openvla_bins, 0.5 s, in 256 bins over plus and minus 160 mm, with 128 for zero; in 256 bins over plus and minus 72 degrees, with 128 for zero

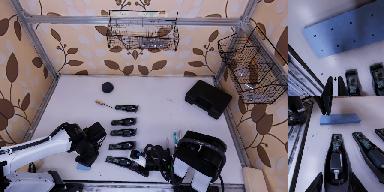R -62 319 814, -89 13 44, 20 -75 63, 41. L -236 295 792, 3 64 77, 39 -71 58, 5. Camera 862, 0 -64 -77

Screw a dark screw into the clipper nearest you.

128 127 127 128 128 128 98 184 126 147 127 139 134 0
